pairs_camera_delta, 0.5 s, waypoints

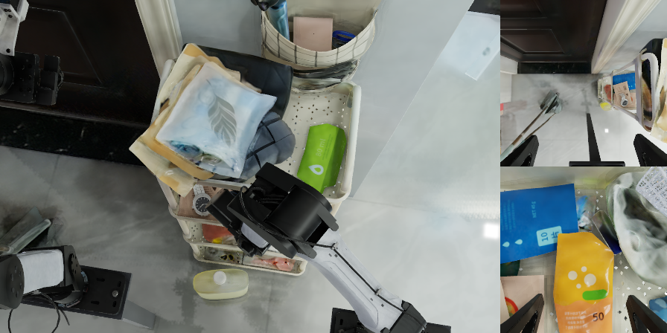R 23 76 1301, 12 -31 94, 98 17 -7, 83. L -329 -136 857, 6 -14 99, 99 15 -4, 94. Camera 1299, 0 -32 -95

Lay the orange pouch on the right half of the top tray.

R: position x=+0 y=+8 z=+22 rotation rx=-0.6 ry=+0.0 rz=+0.9 grip=+1 | L: position x=+0 y=+0 z=+0 grip=+1
